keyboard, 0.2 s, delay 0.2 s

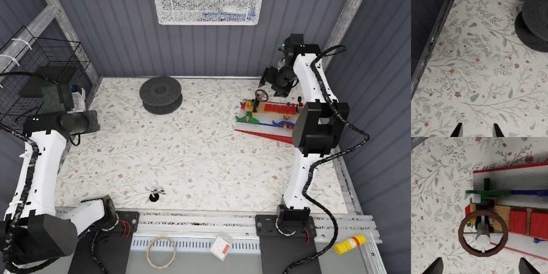R 237 626 650, -26 90 35, 88 37 -30, 70. L -394 592 467, -12 76 63, 98 0 19, 28. Camera 818, -1 83 56, 100 1 0

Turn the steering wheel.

R> a1 f7 w4 i1 x35
